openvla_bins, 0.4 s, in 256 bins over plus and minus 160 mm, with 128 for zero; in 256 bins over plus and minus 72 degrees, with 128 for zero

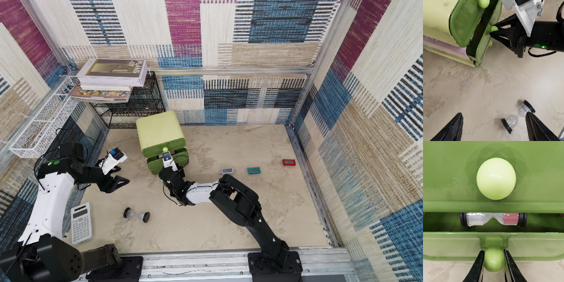R -199 106 932, -33 -50 80, 93 -29 21, 23. L -351 135 767, 48 17 86, 66 58 -48, 70. Camera 904, 0 -63 -78

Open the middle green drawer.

152 178 90 127 129 126 0 128 129 129 127 128 128 191
